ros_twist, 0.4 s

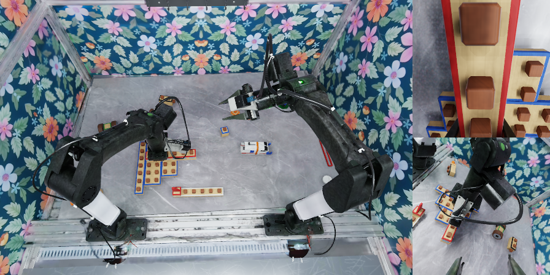R 272 -64 329, 1 90 -44, 84 23 50, 43. L 255 161 84, 6 -1 -100, -100 -2 -6, 33. Camera -148 10 877, 51 -2 -86, -3 -100 1

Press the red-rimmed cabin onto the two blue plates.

right_twist: {linear: {x: 0.000, y: 0.000, z: 0.000}, angular: {x: 0.00, y: 0.00, z: 0.00}}
right_gripper: {position: 0.042}
left_twist: {linear: {x: 0.002, y: 0.001, z: -0.001}, angular: {x: 0.00, y: -0.01, z: 0.00}}
left_gripper: {position: 0.000}
